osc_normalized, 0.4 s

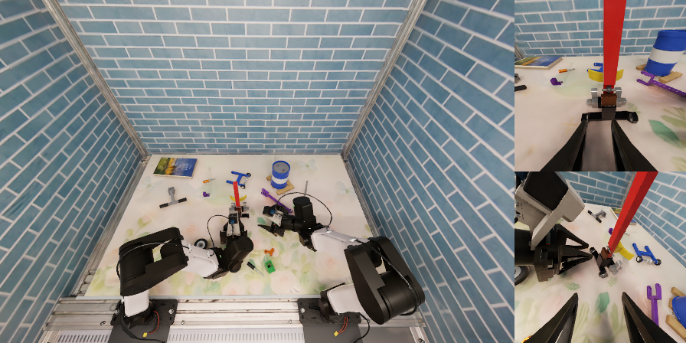R 294 -91 93, 37 82 -44, 93 -30 23, 59. L 302 25 57, 97 5 -26, 4 -100 -3, 32. Camera -53 -58 801, 64 -1 -77, -1 -100 1

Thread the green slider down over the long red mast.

[-0.243, -0.097, 0.015, -0.172, 0.254, -0.319, -0.31, 0.002, 0.106, -0.002, -0.006, 0.003, 0.002, 0.29]
